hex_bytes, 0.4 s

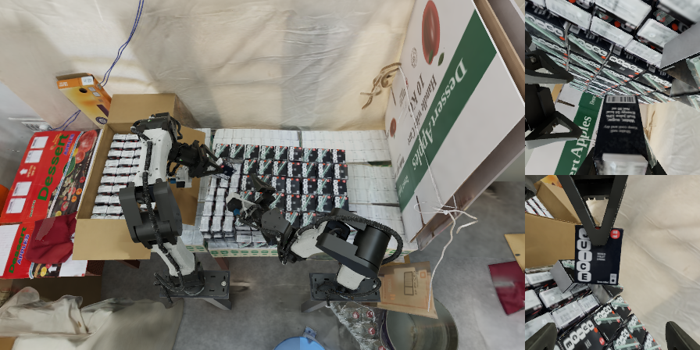R -53 811 388, -49 4 87, 63 -67 39, 85. L -135 784 442, 74 67 4, -30 27 91, 33. Camera 1041, 0 88 47, 100 0 0

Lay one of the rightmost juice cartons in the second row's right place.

7F38017FE7FA7FE7FF1B58068067FF80A7FD7F1AE0
